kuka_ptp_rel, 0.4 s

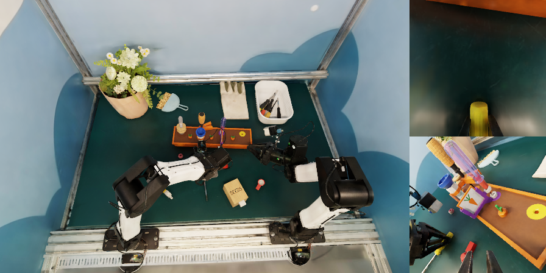R joints 0 96 23 47 -57 14, 326 -168 101, 50 82 -27, 61 -55 -57, 16. L joints -53 112 65 -31 -20 -56, 271 34 16, 41 4 -91, 8 -100 -1, 15. Camera -88 44 935, 49 -2 -87, -3 -100 1

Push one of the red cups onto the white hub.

R: GRIP(16.3)
L: PTP_REL {A1 0.12, A2 -2.98, A3 2.74, A4 -5.51, A5 0.13, A6 0.14}
L: GRIP(0.0)
